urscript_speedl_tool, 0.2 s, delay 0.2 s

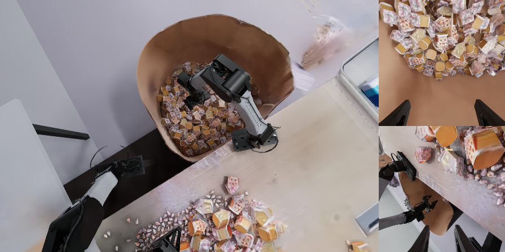R -48 637 -264, 48 71 52, -54 70 -46, 33. L 44 958 272, 8 99 -12, 83 0 56, 85. Camera 816, 0 99 15, 100 0 0

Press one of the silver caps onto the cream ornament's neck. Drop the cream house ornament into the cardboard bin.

speedl(in_tool([0.000, 0.000, 0.000, 0.00, 0.00, 0.00]), a=5) # right
rq_move(164) # right
speedl(in_tool([-0.009, 0.002, 0.006, -0.01, -0.03, 0.00]), a=5) # left
rq_move(26) # left
